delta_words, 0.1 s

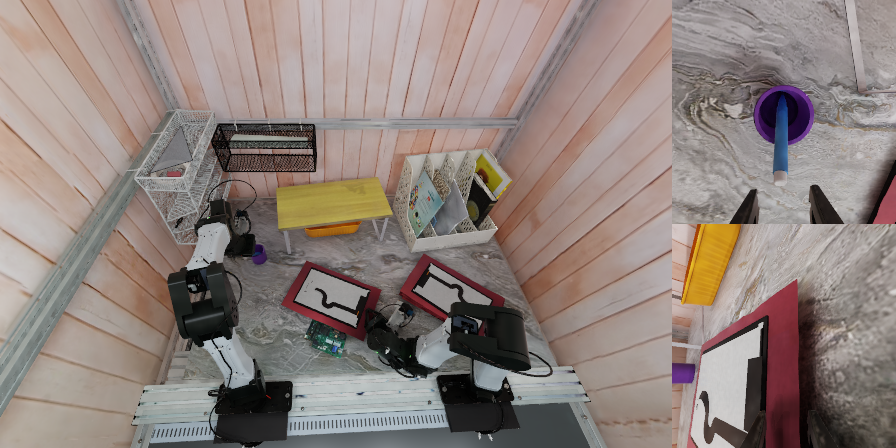R 129 875 327, -29 47 84, 58 78 -24, 25. L -282 780 502, 11 94 32, 99 -11 -2, 31. Camera 896, 1 78 63, 100 -2 0

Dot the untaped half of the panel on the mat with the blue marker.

R open 1 L right 2 down 6 away 2 tipaway 0 open 1
